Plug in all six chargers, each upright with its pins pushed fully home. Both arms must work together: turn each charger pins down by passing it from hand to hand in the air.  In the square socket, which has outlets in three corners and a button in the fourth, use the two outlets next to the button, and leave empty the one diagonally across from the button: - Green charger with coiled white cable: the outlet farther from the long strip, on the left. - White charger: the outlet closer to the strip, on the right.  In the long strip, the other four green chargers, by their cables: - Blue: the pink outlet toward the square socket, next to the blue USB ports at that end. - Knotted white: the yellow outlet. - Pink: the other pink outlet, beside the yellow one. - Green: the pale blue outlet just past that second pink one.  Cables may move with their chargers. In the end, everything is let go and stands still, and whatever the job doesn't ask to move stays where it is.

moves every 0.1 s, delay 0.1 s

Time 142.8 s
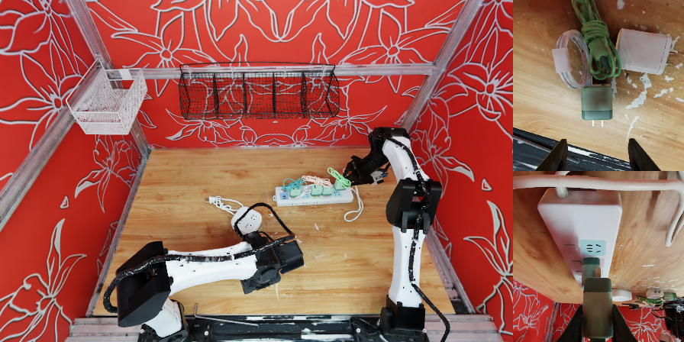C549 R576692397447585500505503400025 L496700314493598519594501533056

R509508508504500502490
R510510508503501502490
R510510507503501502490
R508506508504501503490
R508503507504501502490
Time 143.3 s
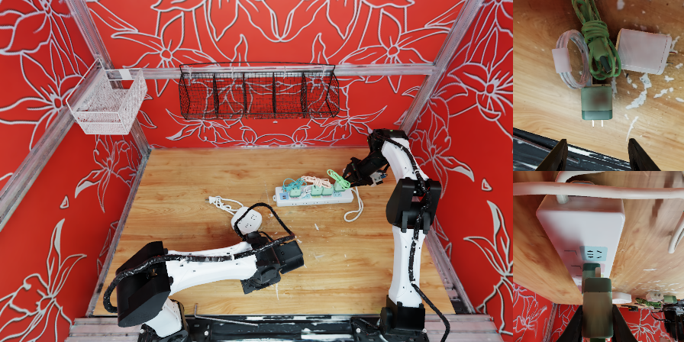C549 R577695397447585499506503400025 L496700314493598519594501533056

R508500507504501502490
R507497507504501503490
R507497507504501503490
R507497507503501503490
R507497506503501502490
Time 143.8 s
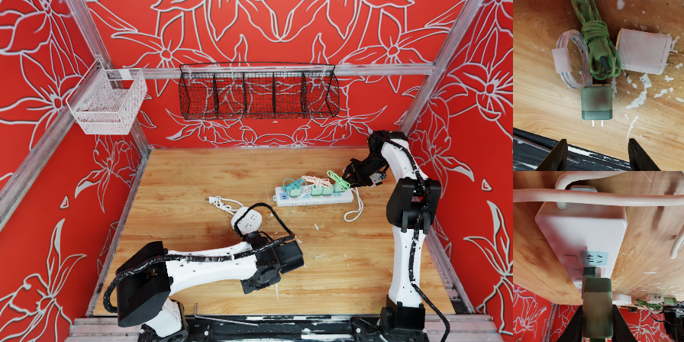C549 R577696397446584500506504400025 L496700314493598519594501533056

R504497505
R501497504
R499498503
R499499502
hold
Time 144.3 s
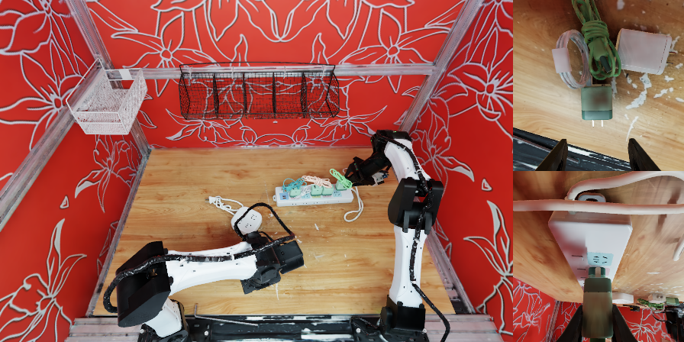C549 R579695399445584502505506400025 L496700314493598519594501533056

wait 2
R499501500
R499502500
R499505501
R499508501499501500490
R499511501
R499513499
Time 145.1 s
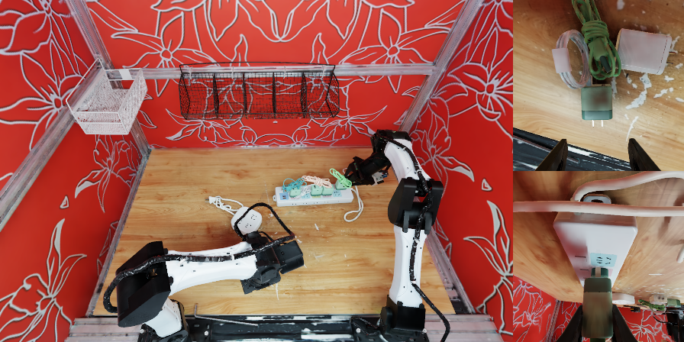C549 R579695400445584504505508400025 L496700314493598519594501533056

R499512498497502500490
R499512497497502500490
R499511498497502500490
R499510498497502500490
R499508498
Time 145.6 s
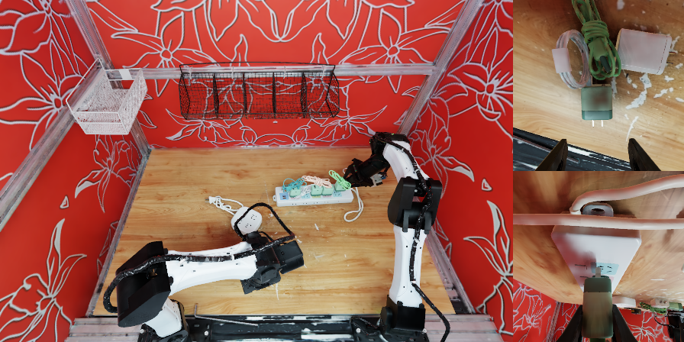C549 R579698400445584504505508400025 L496700314493598519594501533056

R499507497
R499507496497501500490
R499506496497501500490
R499506495497501500490
R499505496
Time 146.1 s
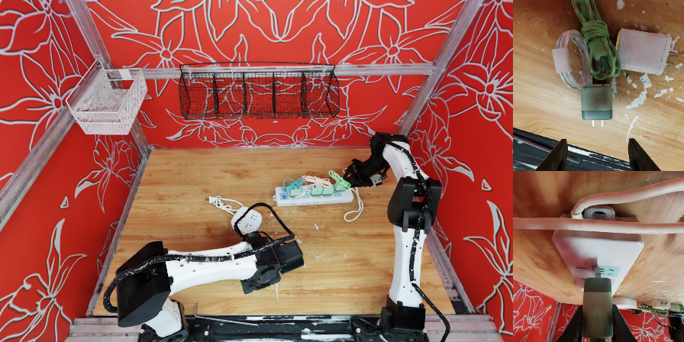C549 R579699400445583504505508400025 L496700314493598519594501533056

R500503497
R500503497
R501503497
R501503497
R502503498
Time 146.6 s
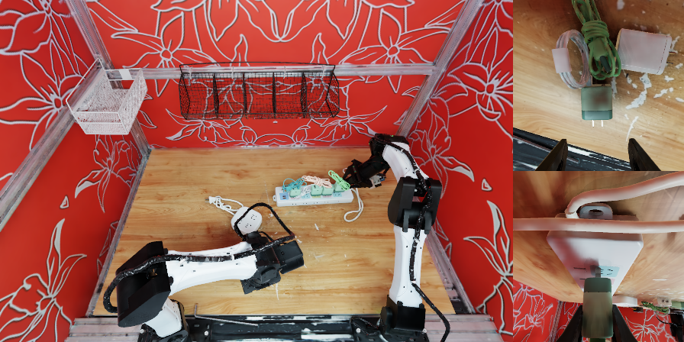C549 R578699400444582504503507400025 L496700314493598519594501533056

R502503498
R501502498
R501502498
R501502498
R501502498
R501502498
R501502499
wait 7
R500502497
R499503495
R499504495
R498504495
R498504496
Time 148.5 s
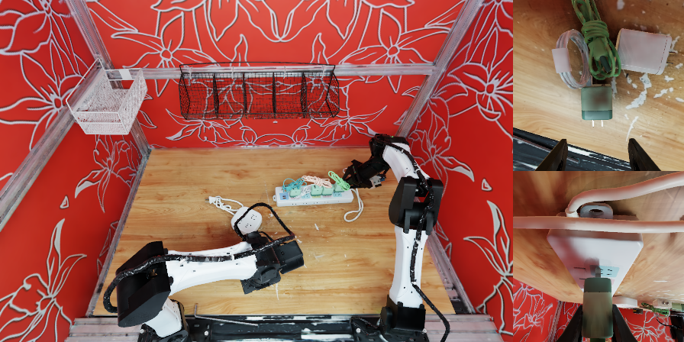C549 R578699400444583505504509400025 L496700314493598519594501533056

R497504496
R496504495
R495505495
R495505495
R494505495
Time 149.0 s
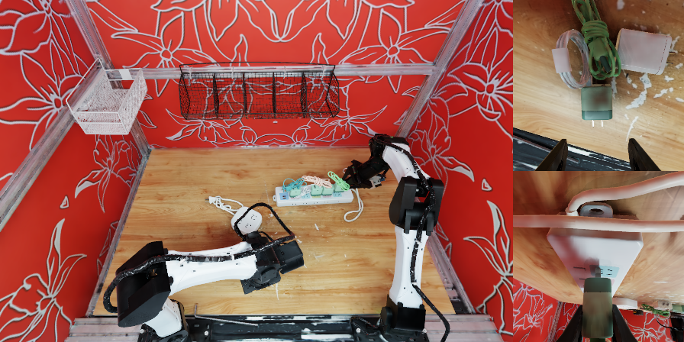C549 R578699400445583506504510401025 L496700314493598519594501533056

R493505495497500501490
R493505495497500501490
R492506495497500501490
R491506495497500501490
R492506495497500501490
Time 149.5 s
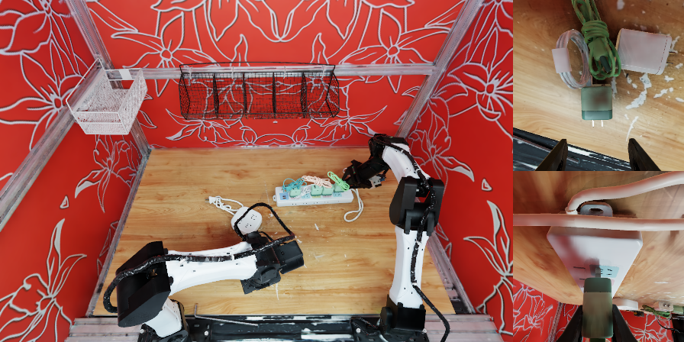C549 R578699400446584507503510401025 L496700314493598519594501533056

R492506495497499502490
R492506496496499502490
R492506495496499502490
R492506495496499502490
R493506496496499503490
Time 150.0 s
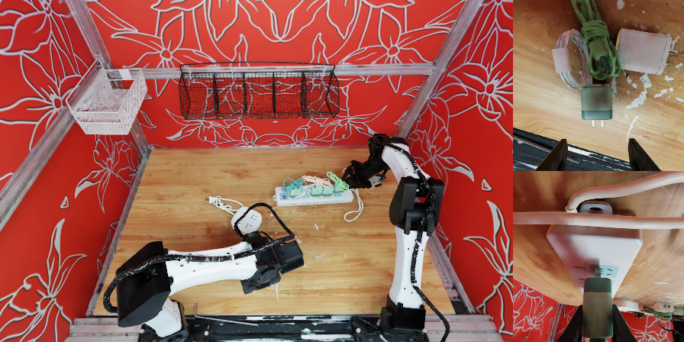C549 R578699400446584507503510401025 L496700314493598519594501533056

R493506496496499503490
R493506495496499503490
R493506496497499503490
R494506496496499502490
R494506496497500502490
R495506496497500502490
R496506496497500502490
R496506497497500502490
R496506497497500502490
R496506497497500502490
R496506497497500502490
R497506497497500502490
R497506497497500502490
R497506497497500502490
R497506497497500502490
R497506497498500502490
R497506497
R496506497497500502490
R495506497
R495506497
R494506496
R494506496
R494506496
R494506496
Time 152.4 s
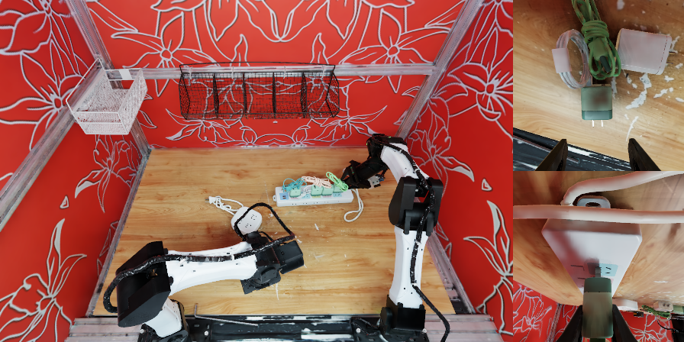C549 R577699399446584506503509400025 L496700314493598519594501533056

R494506497
R496497500
R498492502
R498492501
R498492501
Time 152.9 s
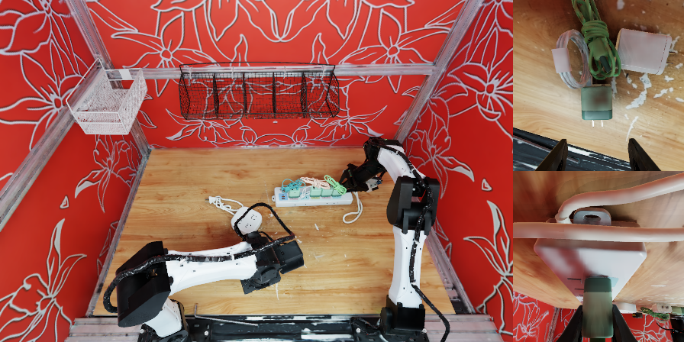C549 R576703398447585502504505400026 L496700314493598519594501533056

R498492501
R498492501
R498492501
R498492501
R498493501
R498493501
R500498502
R502503504
R502503504
R502503505
R503503505
R504503506500501501490
R505503507
R506503508499501501490
R506503508
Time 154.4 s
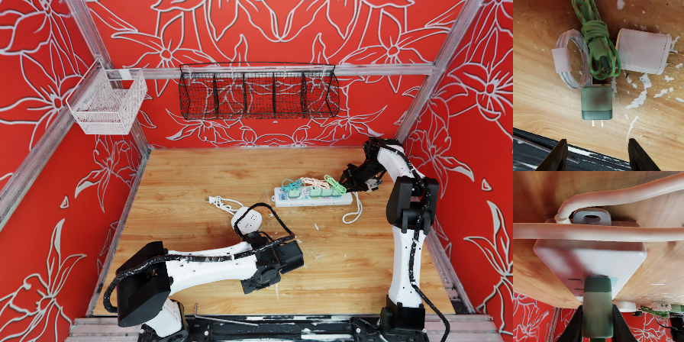C549 R575703398446584501504503400025 L496700314493598519594501533056

R507503508500502501490
R507503508
R508503509
R508502509
R508503509
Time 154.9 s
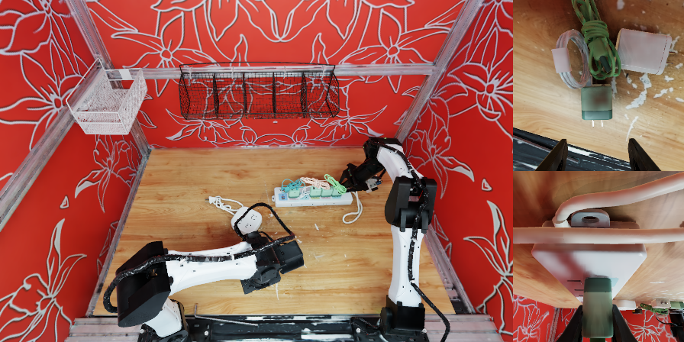C549 R575703398445584499503501400025 L496700314493598519594501533056

R508503509
R508502509503502500490
R507503508
R508502509503502500490
R506502508
R505502508
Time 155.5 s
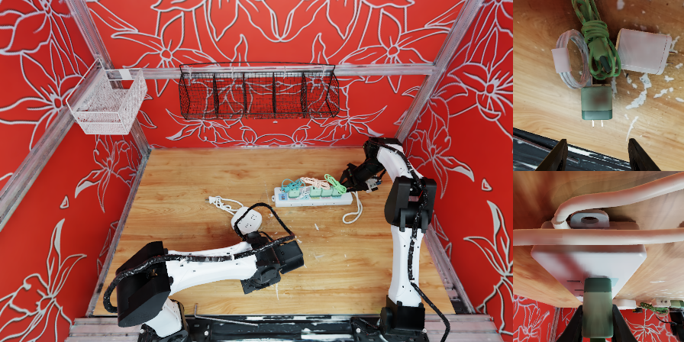C549 R576703398444583498503500400025 L496700314493598519594501533056

R504502506
R504502505
R504502505
R504502505
R504502505
R504502505
R503502505
R503502504
R503502504
R503502504
R503502504
R503501503
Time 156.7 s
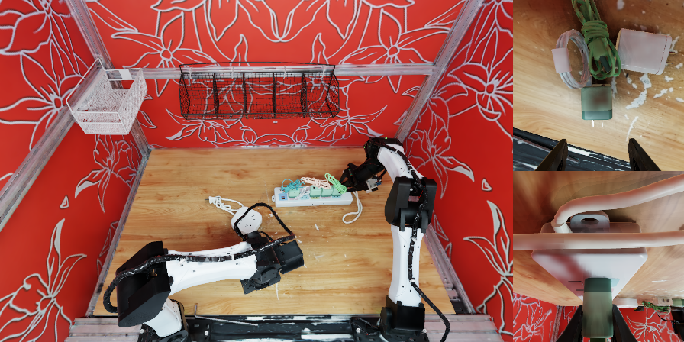C549 R576703399443583499502500400025 L496700314493598519594501533056

R503502503
R503501503
R502501502
R502501502
R502501502
R502501502
R501501501
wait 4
R501500500500499499540 L500505500
R501499500500499499540 L499509500
R500498498499499500533 L499519501500499500506
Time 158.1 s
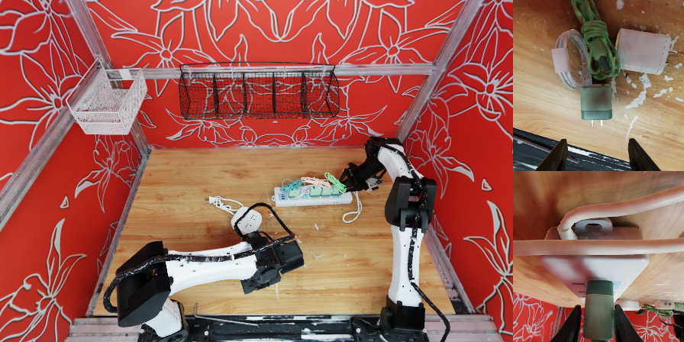C549 R577704401446584503502504400047 L496700314493598519594500533056

R493496487494499503500 L497528500500498500506
R491492482492499504500 L497532501
R491490480492499505500 L498531503
R496484479494499505500 L501526505
R501479479495498505500 L502523505
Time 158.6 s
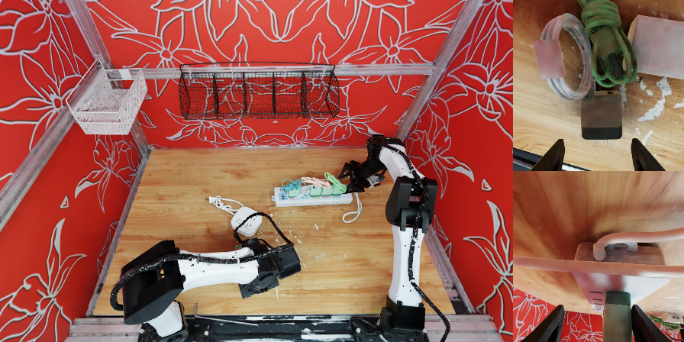C549 R580705405449585508501510401065 L494710313492598519594501534062

R506471479498498506500 L502518505
R509463478500498506500 L500514505
R508455478501498506500 L499509504
R506450477503497506500 L498506503
R499454477501496507500 L497504502
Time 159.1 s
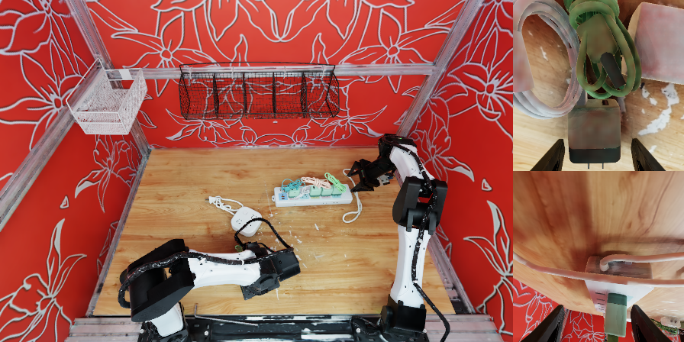C549 R589702405450585514500517401065 L496715314494598520594499534062

R494460476499496508500 L496504501
R487469475496496508500 L495504501
R482472476495497509500 L495504501
R480472477495497509500 L495504501
R479472477495497509500 L497503500
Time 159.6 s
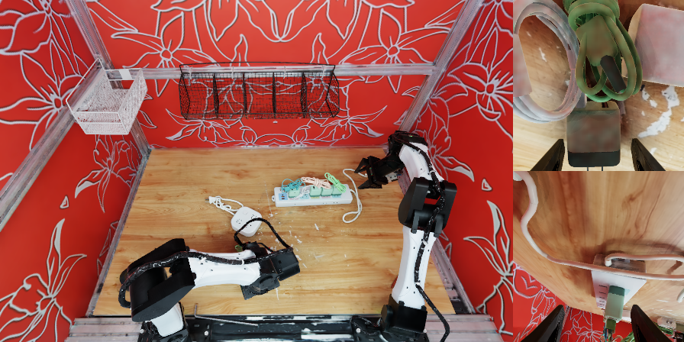C549 R594698405451585518502522402065 L495715315494598520594499535062

R480472477495497509500 L498501500
R480472477495497509500
R481475478494498508500
R485485480493499506500
R490496483492499505500
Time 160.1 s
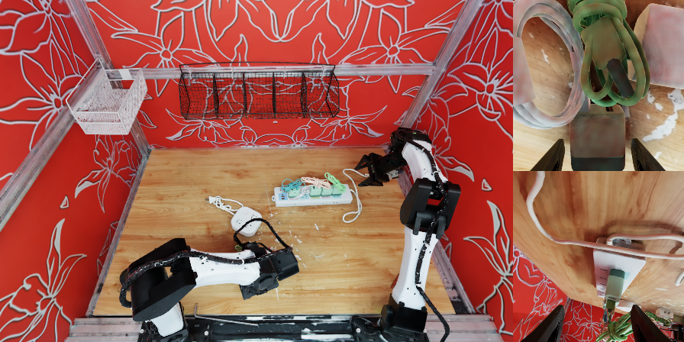C549 R592691403447583520502524403065 L495716315493598519594500535062

R493503487492499503500
R495504490494500502500
R497505495496500501500
R498505499
R499505500
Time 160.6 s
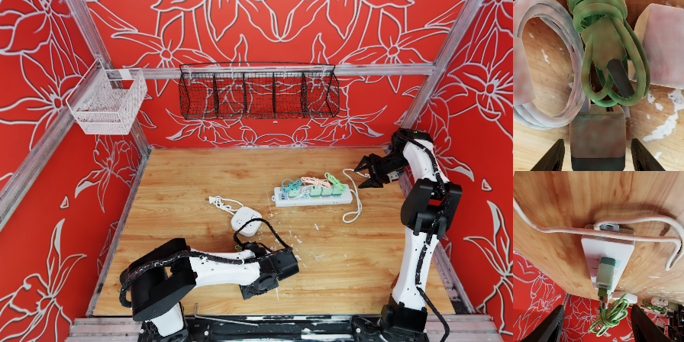C549 R590689400444581515501519402065 L495716315493598519594500534062

R499504500
R500504501
R501504501
R501504501
R501504501
R501504501
R501504501
R501504501
R501503501
R501502501
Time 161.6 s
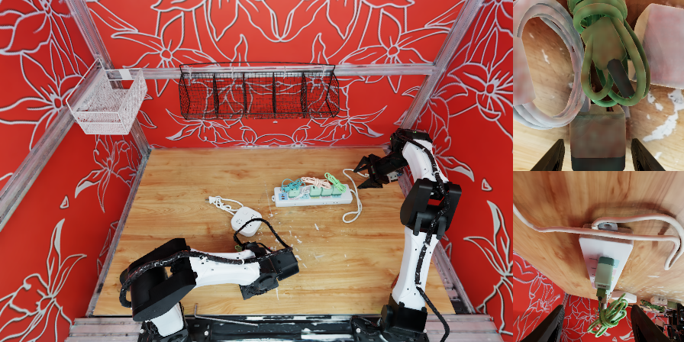C549 R589690400444581514502518402065 L495716315493598519594500534062

hold
hold
hold
hold
L500500500500499500460
L500500500500499500460
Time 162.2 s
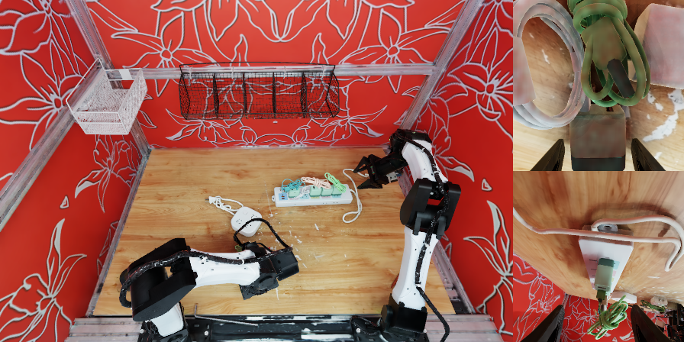C549 R589690400444581514502518402065 L495716315493598519594500534053

L500500500500499500460
L500500500500500500460
L500500500500500500460
L500500500500500500460
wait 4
R497499497503497500500 L499495499
R494497494506494500500 L497490497
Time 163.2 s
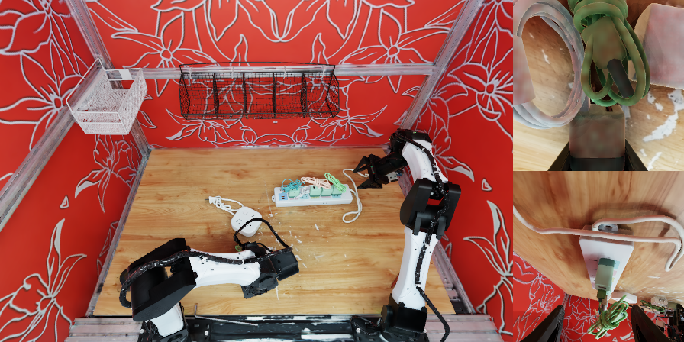C549 R589690400444581514502518402065 L495716315493598519594500535041

R484492486515487500500 L495477495
R475480479525479501500 L494465493499501499490
R465464476538471502500 L502455495497505493490
R460454479547466503500 L512450498495509488490
R458457478551463504500 L526453505493517481490
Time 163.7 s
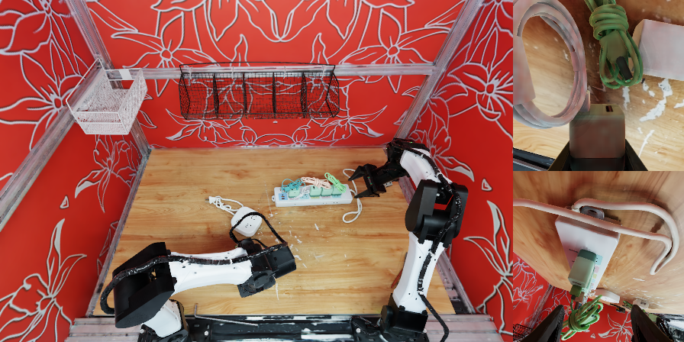C549 R583691390440579515519532407065 L493706314497598518594497534041

R457463477551462504500 L536458510493523476490
R457467476552461504500 L544468516496530471490
R456468475552460504500 L551473519500535466490
R456468474553459505500 L554478524508538462490
R456468472553459505500 L554481527514539459490
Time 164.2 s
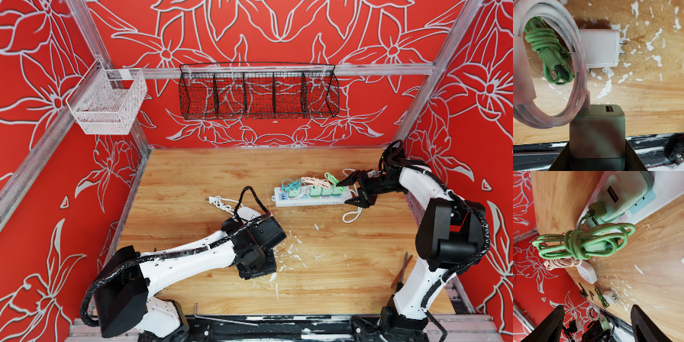C549 R568683378428565523549572451065 L502695319527596507595472513041

R456470469553460506500 L549484528521539460490
R456472467553460506500 L547481531527539459490
R456474466552460507505 L543475532534538459490
R457475465552460507505 L539470533539537459490
R458478463551460507500 L532466531543535461490
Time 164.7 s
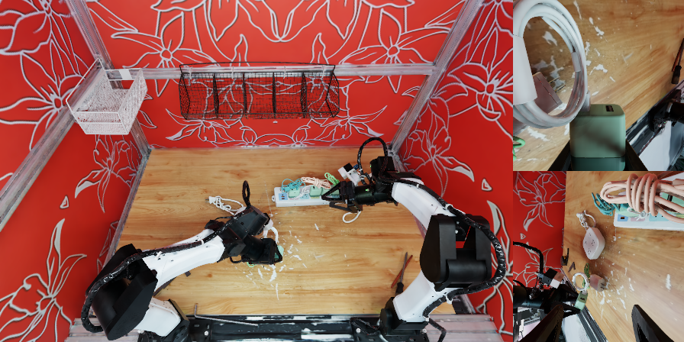C549 R552677366415551516553583520068 L511697329563577505575440473041

R459480461551461508500 L527462530547534462490
R459482460550461508500 L519458526551532464490
R460484459549461508500 L514454523555531465490
R463485461546463508500 L509451517555529468490
R467486462543466508500 L506449513555527471490
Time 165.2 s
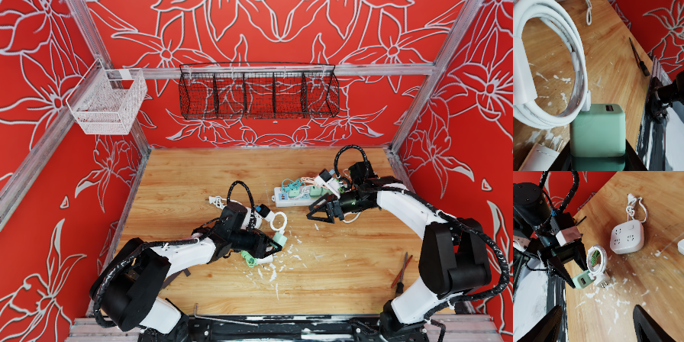C549 R535675354410543497524556579069 L512694338587549508539442429041

R477487470534473508500 L505453507548522476490
R484486476526480508500 L505459503540518480490
R492486485517488507500 L506468500529514486490
R496486490511493506500 L507475499521510489490
R498486492507495505500 L507480499516508492490
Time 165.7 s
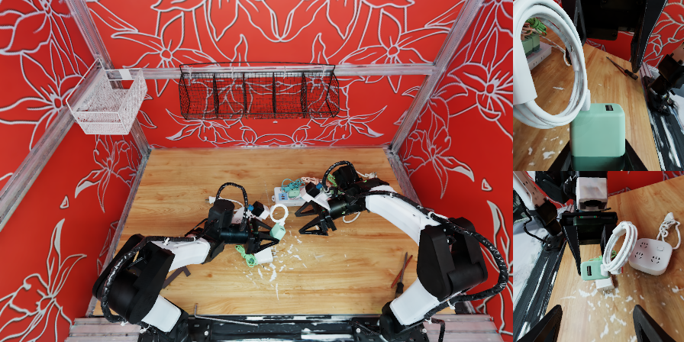C549 R528675346411544485498528596069 L512685341596528506516467407041

R498486492505496505500 L506483500513506493490
R498486492503497505500 L505485500511506494490
R498486493503498505500 L505485500510505494490
R498488493502498504500 L505486501509504494490
R498492495501498503500 L504487502508503495490
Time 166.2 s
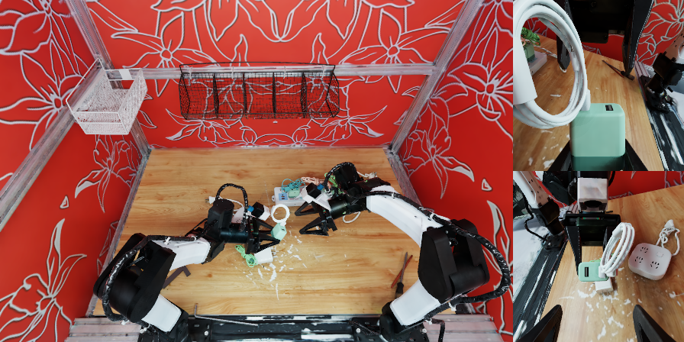C549 R528673346411542485495523597069 L513684341597525504511473404041

R499498497 L503490502506501497490
L502493502504500498490
L501495502
L501497502
R500502501
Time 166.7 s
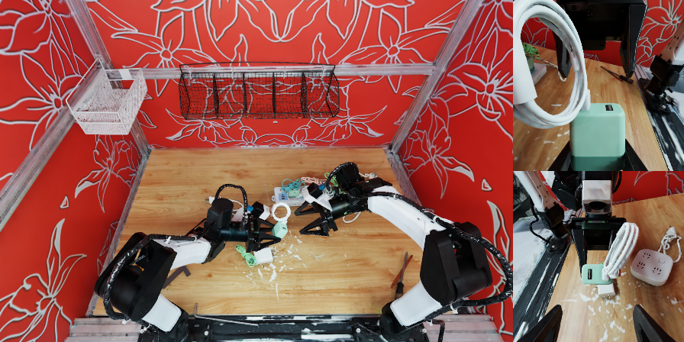C549 R527671344410540484492522597069 L513681341598521503508479403041

R500502501
R500502501
R500502501
R500502501
hold
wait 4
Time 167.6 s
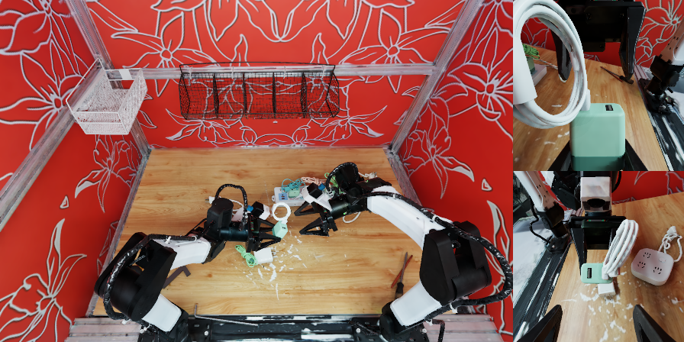C549 R527671344410540484493522597069 L513681341598521503508479403041

hold
hold
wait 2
R497500500500501501500
R494501500500501502500
R488503499500501504500
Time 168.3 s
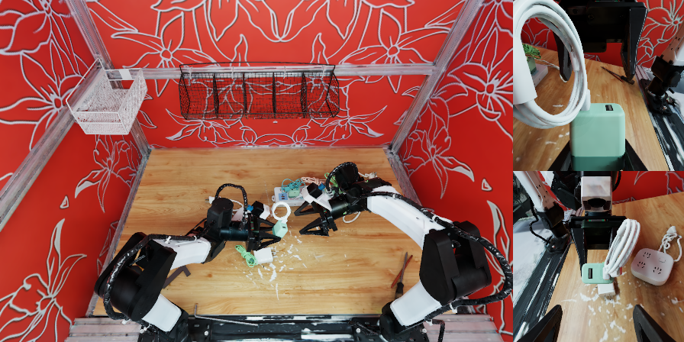C549 R527671345410540484493522597069 L513681342598521504508479403041

R482506497500501506500
R478506496500501506500
R476502497502501506500
R477497499503501505500
R479496500504502504500
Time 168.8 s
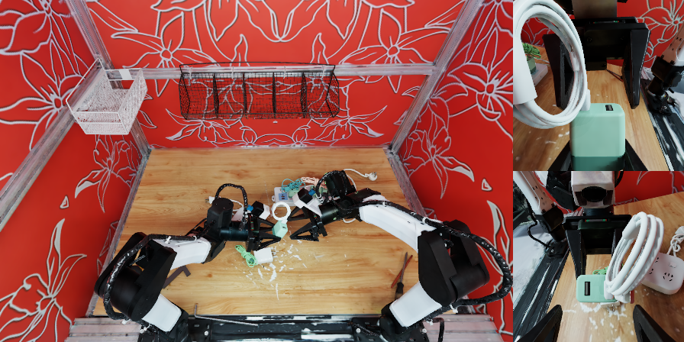C549 R519676343409537482492525596069 L513681342598521504508479403041

R484497502504502503500
R489498503504503502500
R495499504504503501500
R498500504503503500500
R500501503503503500500
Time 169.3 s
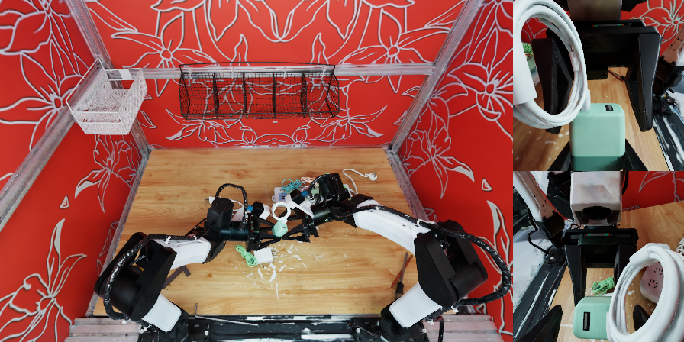C549 R514675342407534482490524596069 L513681342598521504508479403041

R500502502503503499500
R500502502503502499500
R501502502503502499500
R501501501503502500500
R501500501503501500500
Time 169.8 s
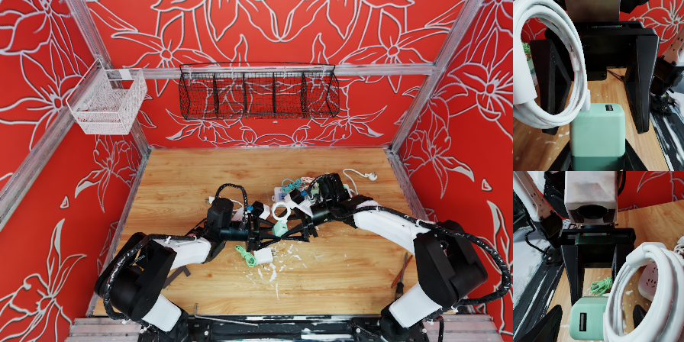C549 R514676343407534484492524597069 L513681342598521504508479403041

R500498501
R499496501
R500496501
R500496500
R500497500
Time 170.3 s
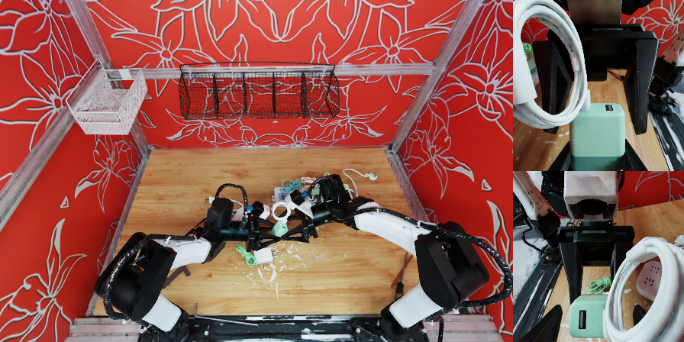C549 R514676343407535485493523597069 L513681342598521504508479403041

hold
hold
hold
R499499501500500500460
R499499501500500500460
R500499501500500500460
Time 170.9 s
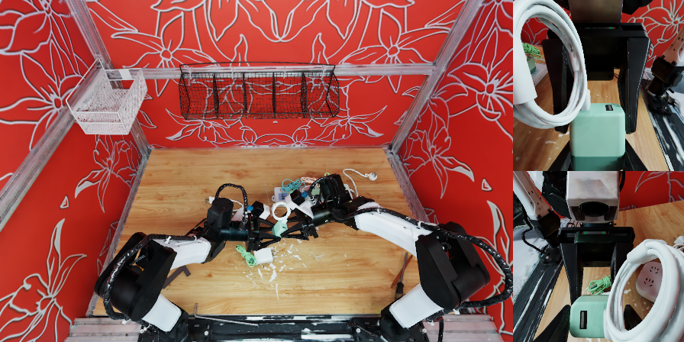C549 R514676343407535485493522597046 L513681342598521504509479403041

R499499501500500500460
R500499501500500500460
R500499501500500500460
hold
hold
